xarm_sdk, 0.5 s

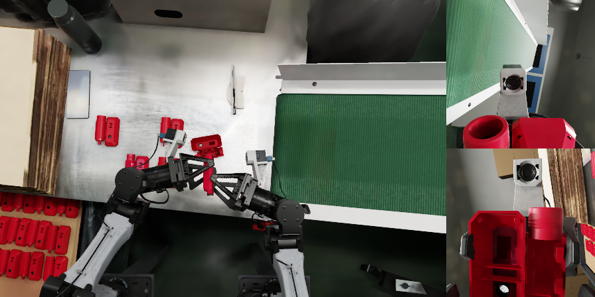R 307 -63 260, 37 93 1, -17 8 -98, 94. L 343 -51 254, 20 -98 -1, 18 3 98, 70. Camera 286 -92 1083, 12 1 -99, 0 -100 -1
right.set_servo_cartesian([307.1, -63.3, 259.5, -89.2, 10.7, -21.5])
right.set_gripper_position(843)
left.set_servo_cartesian([343.1, -50.8, 253.9, 90.4, 10.2, 11.8])
left.set_gripper_position(629)

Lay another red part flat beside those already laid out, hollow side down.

right.set_servo_cartesian([349.6, -93.6, 265.2, -93.6, 21.3, -27.8])
right.set_gripper_position(846)
left.set_servo_cartesian([373.1, -18.3, 235.7, 94.6, 5.8, 20.0])
left.set_gripper_position(529)
